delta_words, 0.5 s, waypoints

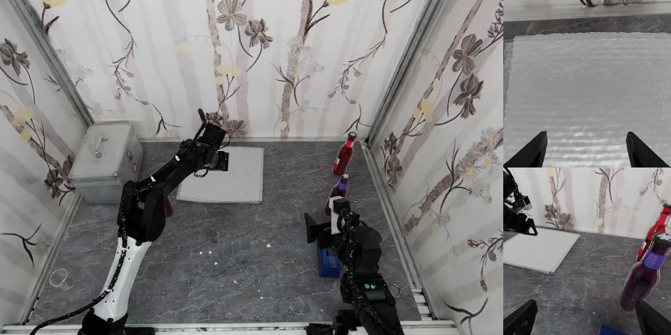R 207 699 403, -25 25 93, 97 0 26, 94. L -135 822 688, 2 84 54, 100 0 -4, 77. Camera 891, 1 78 63, 100 -1 0

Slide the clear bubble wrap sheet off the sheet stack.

L right 1 down 55 near 16 tipnear 3 open 1
